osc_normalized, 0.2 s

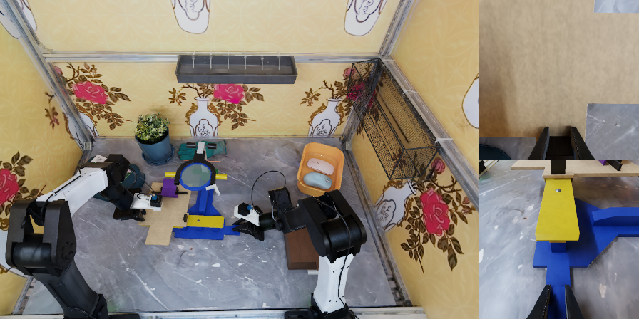R 294 -73 35, 6 89 -45, 100 -6 0, 14. L 315 244 82, -2 -29 -96, -100 7 0, 22. Camera -133 -62 902, 64 -2 -76, -2 -100 1

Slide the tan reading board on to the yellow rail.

[-0.001, -0.002, 0.000, 0.000, 0.000, 0.000, 0.88, -0.005, -0.078, 0.004, 0.000, 0.000, 0.000, 0.76]
